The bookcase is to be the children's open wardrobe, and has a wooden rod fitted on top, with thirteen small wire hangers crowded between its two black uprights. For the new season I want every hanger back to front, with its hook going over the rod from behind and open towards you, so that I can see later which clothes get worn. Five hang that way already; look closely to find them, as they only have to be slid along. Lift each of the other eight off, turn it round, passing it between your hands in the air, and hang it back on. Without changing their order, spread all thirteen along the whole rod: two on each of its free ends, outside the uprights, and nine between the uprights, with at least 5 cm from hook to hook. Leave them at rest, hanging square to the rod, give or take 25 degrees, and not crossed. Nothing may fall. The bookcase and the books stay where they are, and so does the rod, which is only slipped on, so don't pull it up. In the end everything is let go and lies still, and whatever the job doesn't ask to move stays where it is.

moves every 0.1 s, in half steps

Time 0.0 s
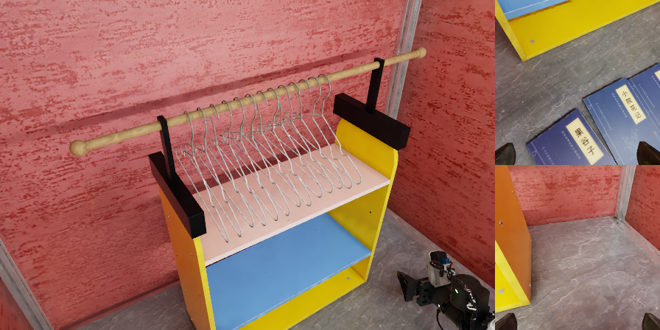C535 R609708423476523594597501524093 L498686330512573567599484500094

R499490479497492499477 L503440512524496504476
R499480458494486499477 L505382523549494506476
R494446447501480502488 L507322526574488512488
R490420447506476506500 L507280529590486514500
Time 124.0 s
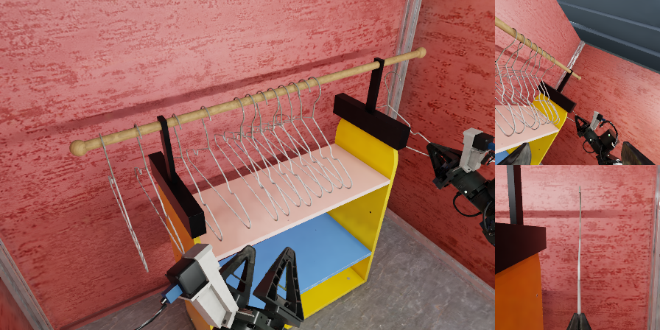C535 R605616443453468582587498550002 L502588337539463584566448446070

R485434543485504491499
R490432525477502491499
R499418503488502496499
R504408488497500499499
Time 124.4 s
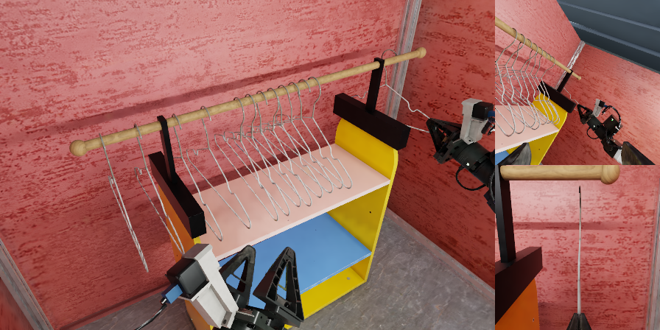C535 R604602446452473584587498549002 L502588337539463584566448446070

R509426480513500506499
R512442478524500511499
R509488485515500509499
R510512486507500507499
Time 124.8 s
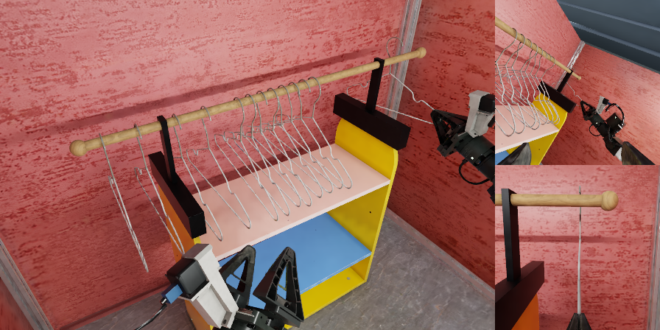C535 R604599445453469583587498549002 L502588337539463584566448446070

R510502482506502506499
R513476475512502507499
R512452471516502506499
R512450471516502506499
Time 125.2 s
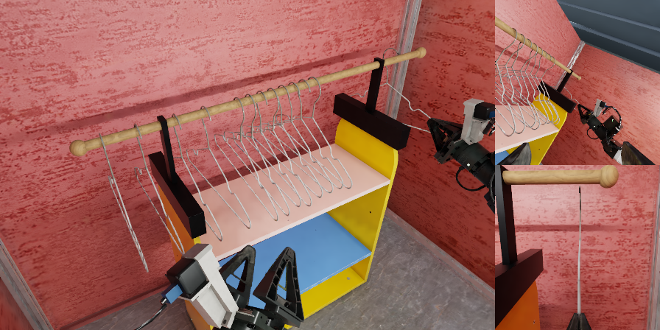C535 R604603446453471583587499549002 L502588337539463584566448446070

R512454474514502507499
R511458476513502506499
R515466464517500508499
R518480455520498509499
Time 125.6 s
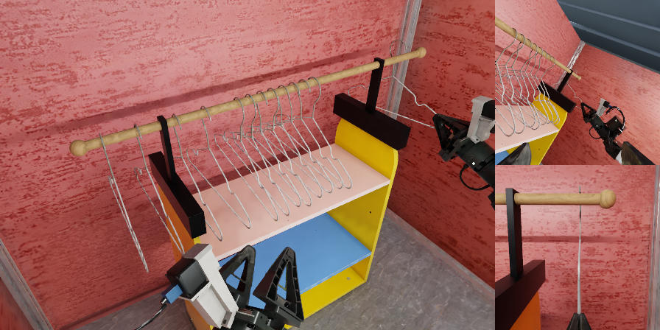C535 R605599442454465581587498549002 L502588337539463584566448446070

R518506462517498508499
R515522476513498506499
R508528490508498502499
R503530498
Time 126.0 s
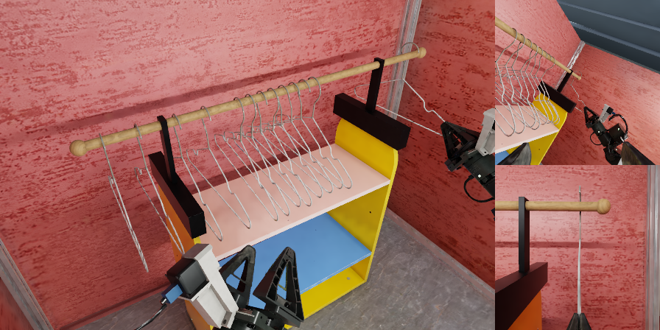C535 R607602438455458579588498548002 L502588337539463584566448446070

R500526504497498499499
R498522508494500499499
R500516507494500499499
R500514507494500499499
R500514507494500499499
R500514507494500499499
R500514507494500499499
R500514507494500499499
R500514507494500499499
R500514507
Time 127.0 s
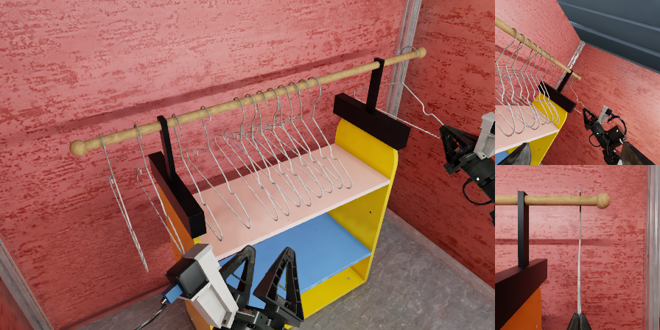C535 R608604438455459579587498548002 L502588337539463584566448446070

R499514506
R499512506
R499508506
R499504503
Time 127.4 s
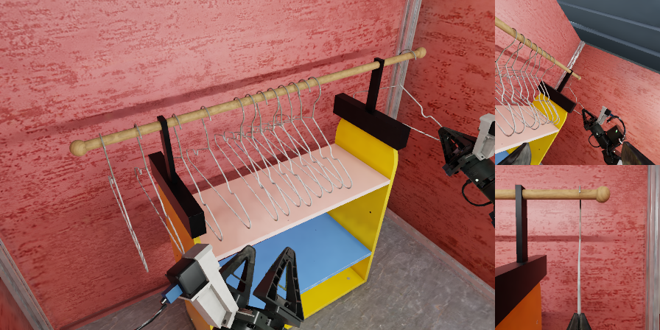C535 R607605438455460580587499548002 L502588337539463584566448446070

hold
hold
hold
hold
R500498500500500500529
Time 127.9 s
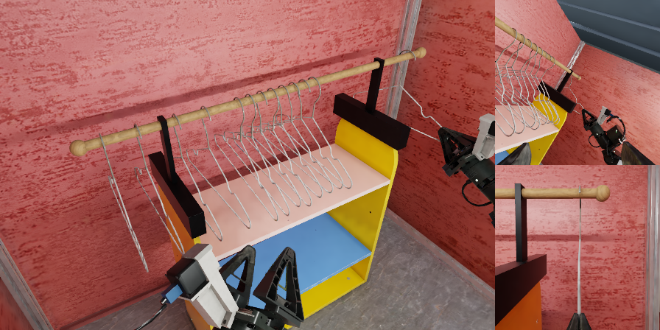C535 R607605438455461580587499548007 L502588337539463584566448446070

R500498500500500500529
R500500500500500500519
hold
hold
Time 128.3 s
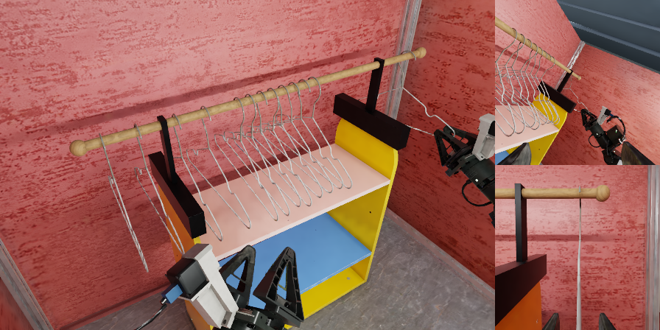C535 R607605438455461580587499548030 L502588337539463584566448446070

hold
R515508464500496500500 L504520524500478507460
R531520430498494501500 L507540548498454516460
R530522400492484503500 L520550568498438523470
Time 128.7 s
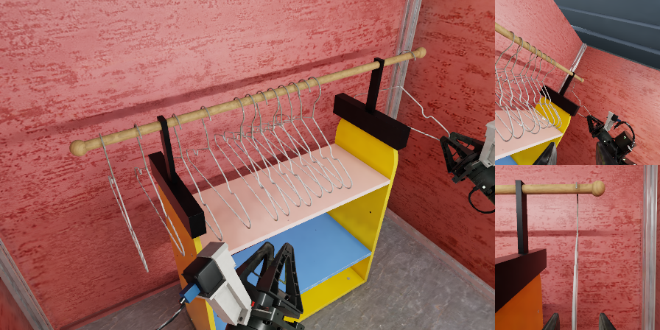C535 R611608433455462581588500548030 L507588339535461585572453449029

R518512384491472504500 L511558583498426527490
R480488384479446511500 L506564598497422525495
R448484393462424515500 L506570606499420524500
R423478400451404517540 L516572606498418523500
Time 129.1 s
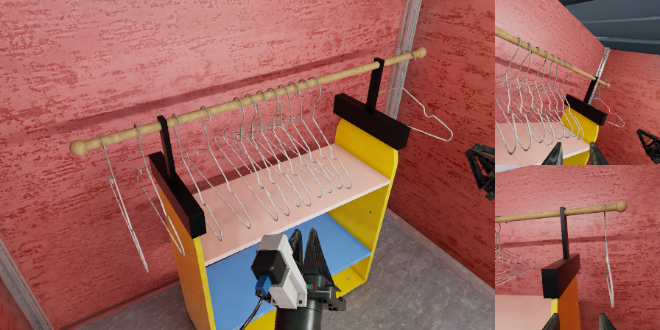C535 R611603414440462571574508567040 L517593350515461591588463470022

R416466395448396519540 L526562595504418524500
R419460386449394521520 L538542580509414525500
R421458382451394520500 L543528570515412524500
R430456384455400519500 L551526567515414524500
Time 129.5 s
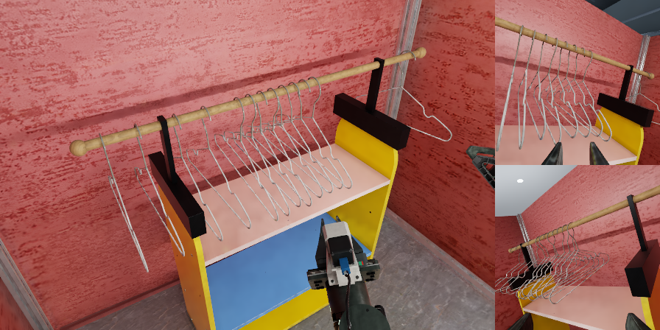C535 R601595398416465542532532589069 L531603366488461591597478503022

R437450384460406519500 L551522565514420522500
R454460413473432513500 L548516560514430522500
R468468442487456509500 L547514555513438520500
R482480471493476504500 L548514560509454518500
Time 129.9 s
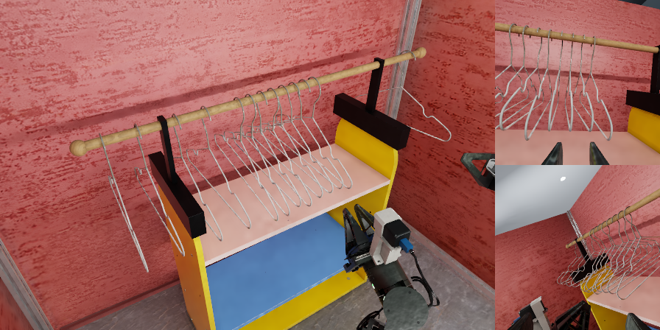C535 R594590385409462518500543590069 L543610380464455582593489535022

R487492491496486500500 L552518569506468517500
R492498503496492500500 L542522561499484513500
R492500505497496499500 L531528552495496508500
R493500507 L522524531493502507500
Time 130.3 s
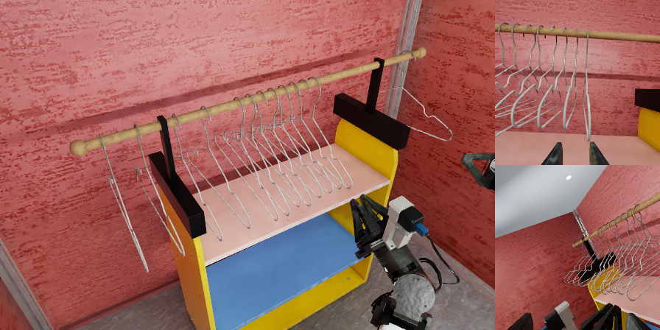C535 R594589384409462515496544590069 L548612389457452577589492545022

R493502507 L519518521494504506500
R494502509 L519520521494506506500
R495502508 L519522521493506507500
R498502504 L521524522493506507500
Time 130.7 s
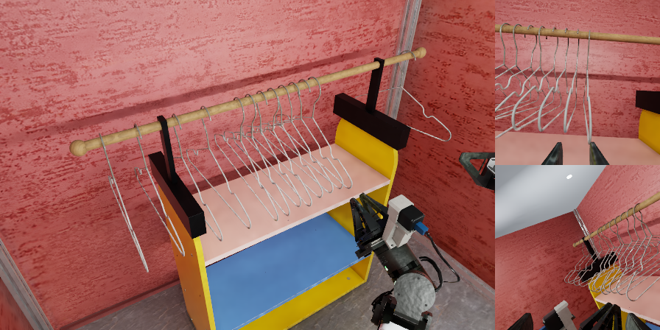C535 R593589385409462514495544589069 L548611389457452577589491545022

R499502503 L521524522494506509500
L519522519495506508500
L517516515497504507500
L513506509499504506500
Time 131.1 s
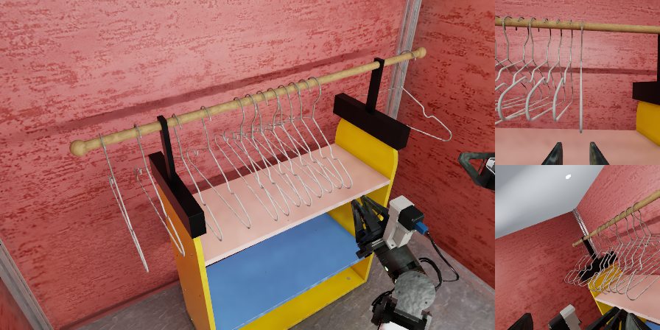C535 R593589385409462514495545589069 L549615391458454578589495544022

L508500502
L503494498
L501494497
L498496497
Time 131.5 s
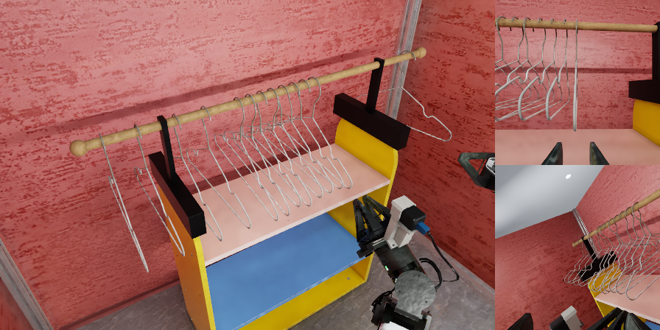C535 R593589385408462514495545589069 L550615392460453579590496543022

L498496497
L498496497
L498496497
L496496498
L498498497
L498498497
L498498497
L496498498
hold
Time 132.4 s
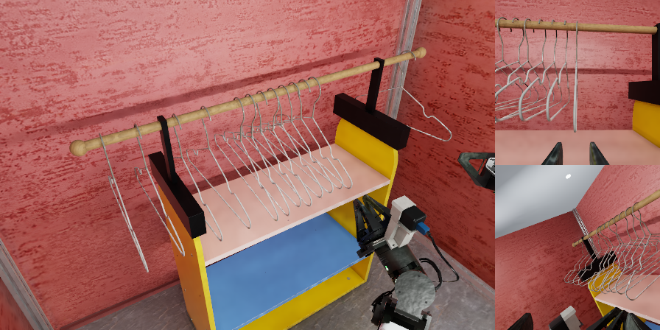C535 R593589385408462514495545589069 L550614391460453579590496543022

hold
L492488510
L485478521
L489478519
L491492520
L501514521492500503500
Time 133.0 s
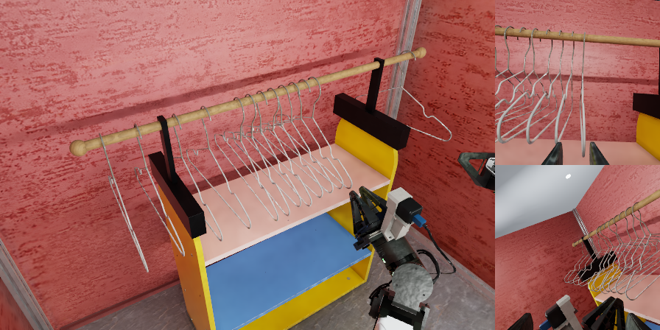C535 R593589385408462514495545589069 L548609392459452577590492543022

L507518519493502504500
L508516516493502504500
L506512513
L498502527495502503500
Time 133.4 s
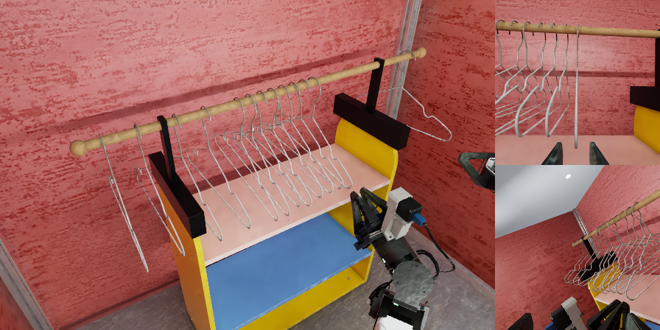C535 R593589385408462514495545589069 L549612394460453579590495542022

L492492539495502503500
L485484543
L484482541
L489484531498502501500
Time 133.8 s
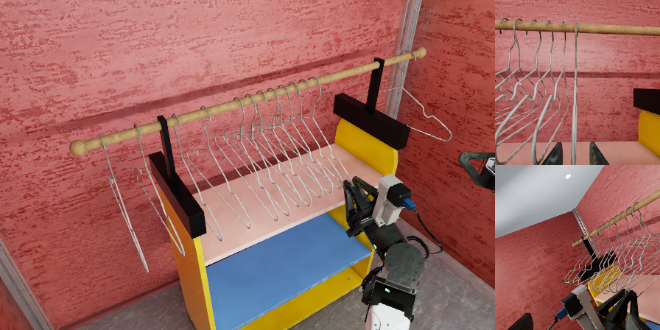C535 R593589385408462514495545589069 L546609400460454579590496543022

L492486522500502500500
L497494509
L497496499502498499500
L497496495503498498479
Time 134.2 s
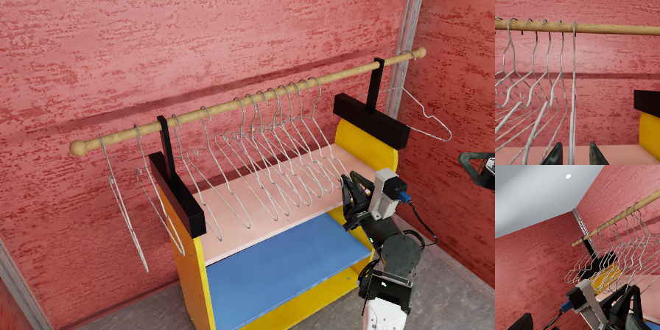C535 R593589385408462514495545589069 L545608402461454580591496542014

L497496495503498498479
L496494493503498498494
L496494493
L496494493
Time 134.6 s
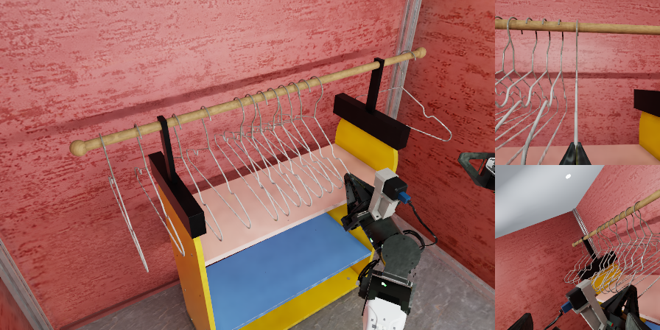C535 R593589385408462514495545589069 L545608402461454580591496542002

L496494493
L503476493500498500499
L510458493496498500499
L515432471496496500499
L515422450497494499499
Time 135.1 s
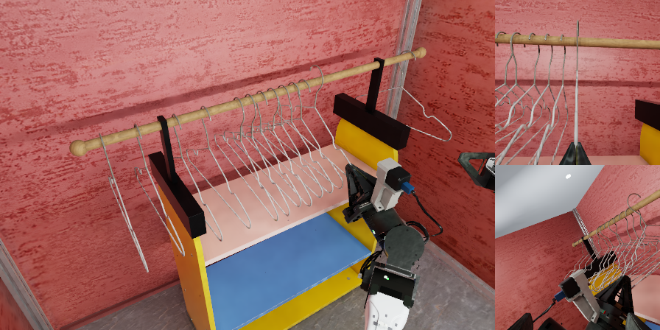C535 R593589385408462514495545589069 L546600401460453579590495543002

L527418421499494498499
L530414400501494497499
L531414378501496497499
L522408360503494493499
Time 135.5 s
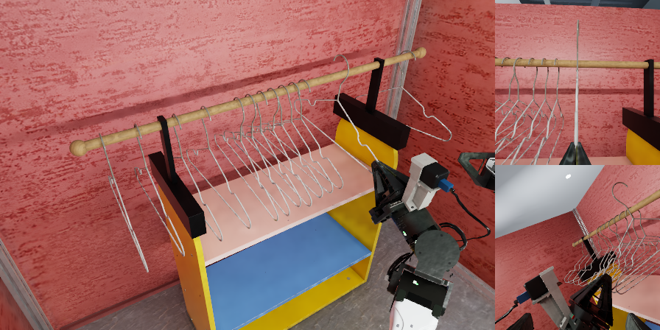C535 R593589385408462514495545589069 L555593390461454580591496542002

L510412349506504494499
L502428351504514495499
L489456362500526500499
L483470366498534501499
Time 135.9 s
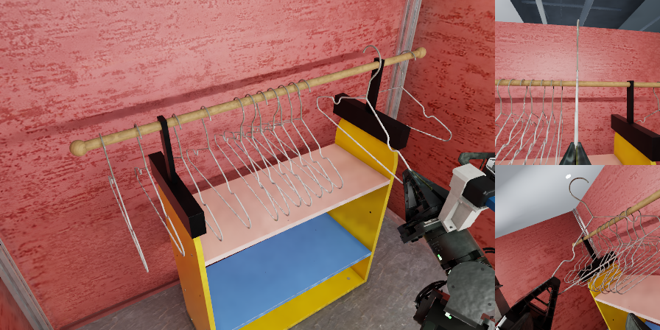C535 R593589385408462514495545589069 L558584369468454583594496534002

L475484383495548496499
L477490398493558493499
L467502433486576483499
L462518460478590474499
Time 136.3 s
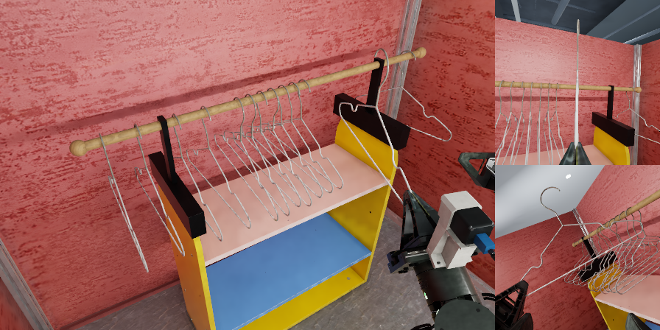C535 R593589385408462514495545589069 L550579352488456589599490508002

L458524482477596472499
L462530489474598471499
L481528489478596476499
L487520484481592479499
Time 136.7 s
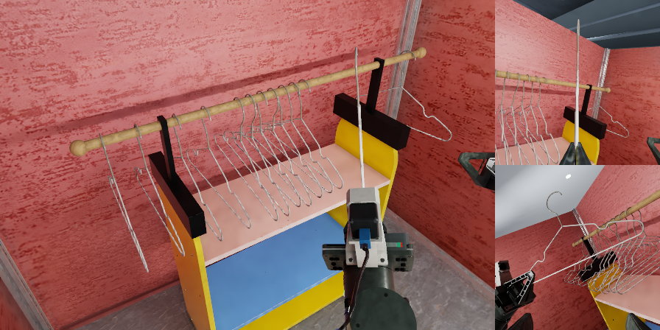C535 R593589385408462514495545589069 L534578352516461591594477474002

L491512482485588481499
L487498475491586482499
L480490470495586482499
L476486470496586483499
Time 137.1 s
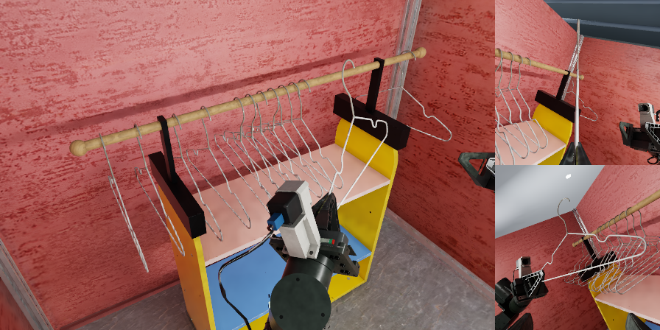C535 R593589385408462514495545589069 L524580354542465584577464447002

L470486465496584483499
L465486456494582487499
L467484452498572489499
L471484455501560490499
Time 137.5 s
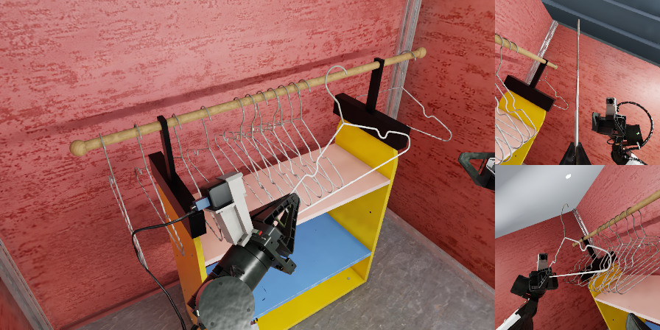C535 R593589385408462514495545589069 L511582356563465569551452428002

L481490474499540491499
L484492489497522492499
L496484483501512494499
L501478480505504497499
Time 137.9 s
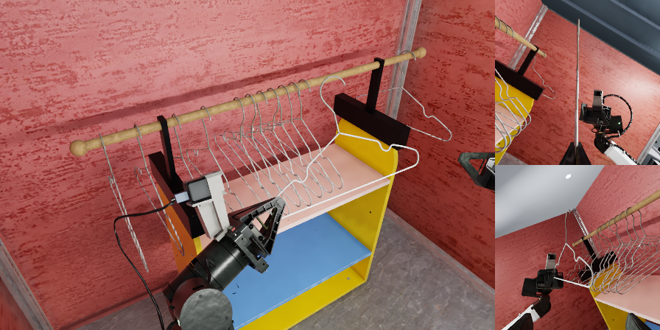C535 R593589385408462514495545589069 L508585357571466561539447425002

L504478481508500497499
L500478486508498497499
L500480488507496496499
L498480489507496496499
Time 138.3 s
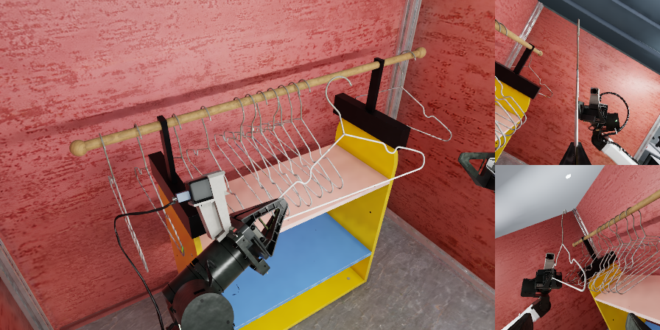C535 R593589385408462514495545589069 L509584356573466560539448424002

L497482492506496494499
L497482492506496494499
L496484493506496494499
L497486495504496495499
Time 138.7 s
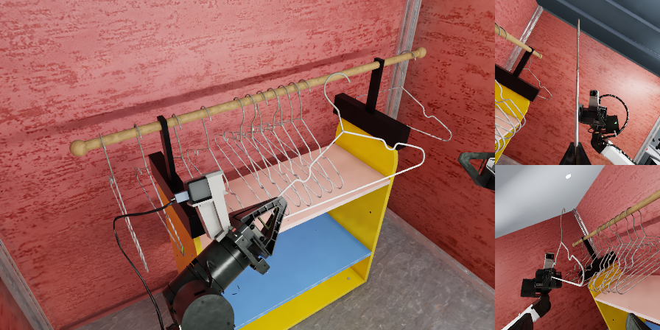C535 R593589385408462514495545589069 L508583356571464560538448424002

L498490494
L501492494
L501496494
hold
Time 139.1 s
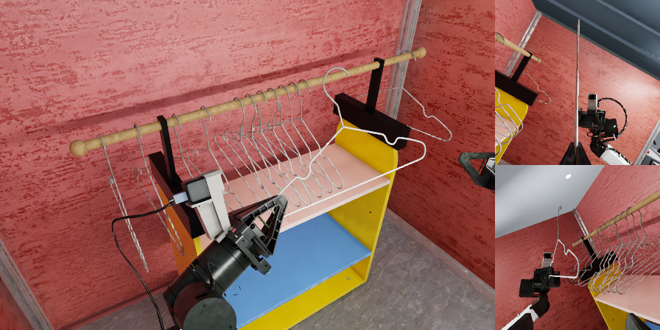C535 R593589385408462514495545589069 L508581354570463560539449423002

L499504503
L499506506
L499506506
L499506506
L499506506
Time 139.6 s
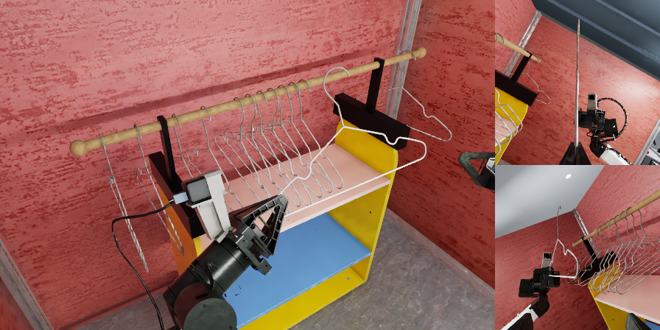C535 R593589385408462514495545589069 L508581354570463560539449423002

L498506504
L498504504
L499504503
L499504503
L499504503
L499504503
R473494503502480499500 L499504503
R447488503503460498500 L499504503
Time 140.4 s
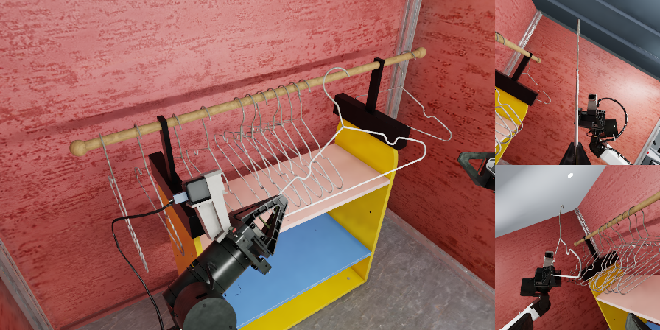C535 R591588384408462510492543590069 L508581354570463561539449423002

R423480509503448498500 L499504503
R414484518501446497500 L499504503
R416488521491460497500 L499504503
R424482508491474497500 L499504503
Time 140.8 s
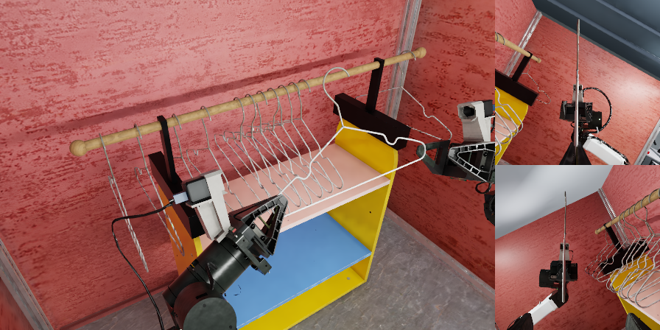C535 R576587390408464487470546583069 L508581354570463561539449423002

R435472492494484499500 L499504503
R439472494494488499500 L499504503
R444480502494492499467 L499504503
R448488512492494498467
